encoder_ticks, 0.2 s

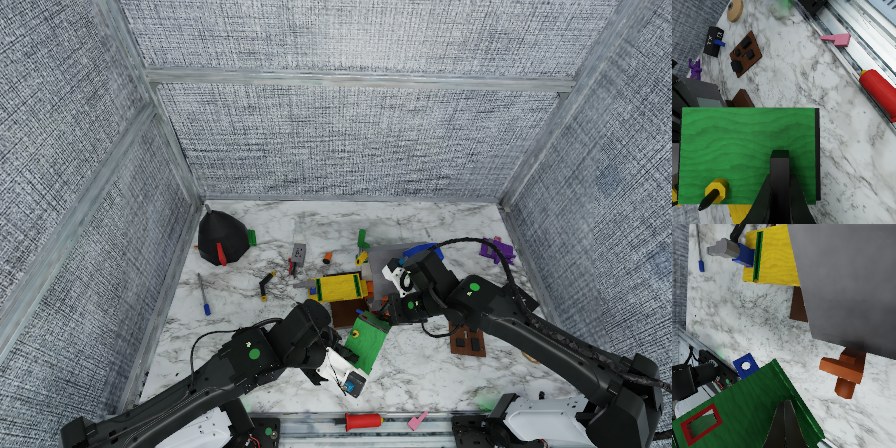R joints 42 78 65 -44 -20 37, 215 -32 182, 15 58 -80, 24 -81 -54, 0. L joints -54 54 48 -41 15 70, 123 54 194, 16 -69 -71, -71 42 -57, 12. Camera -92 98 900, 63 -3 -78, -1 -100 3
2529,2935,2784,1544,1825,2465,0,1437,2662,2593,1577,2223,2843,12

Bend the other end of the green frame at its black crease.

2487,2959,2838,1502,1813,2422,0,1431,2658,2589,1581,2208,2832,0
